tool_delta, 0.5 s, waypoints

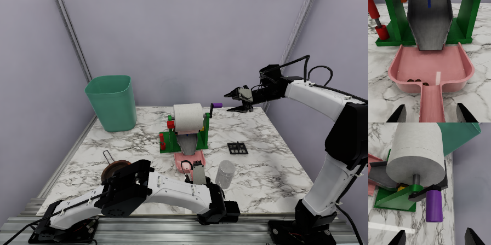R 200 375 588, -83 48 27, -10 -62 78, 60. L 50 592 361, -14 34 93, 99 2 14, 51. Camera 636, 1 64 77, 100 -1 0

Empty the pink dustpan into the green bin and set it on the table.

R500500500500500500501 L504503509499500499482
